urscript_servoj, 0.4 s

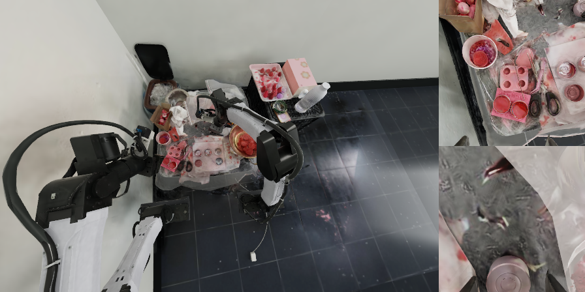R joints 22 122 90 -45 -14 -45, 404 -24 27, 12 31 -94, 93 -37 -1, 54. L joints 4 58 60 -66 12 22, 232 212 192, 45 -18 -87, -35 -94 1, 60. Camera 112 2 654, 28 -8 -96, -11 -99 5
servoj([0.3781, 2.1262, 1.5632, -0.7833, -0.2365, -0.7792]) # right
rq_move(106) # right
servoj([0.0707, 1.0119, 1.0477, -1.1453, 0.2156, 0.3834]) # left
rq_move(88) # left

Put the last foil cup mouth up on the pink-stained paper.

servoj([0.3799, 2.1262, 1.5403, -0.7752, -0.2327, -0.7782]) # right
rq_move(107) # right
rq_move(89) # left
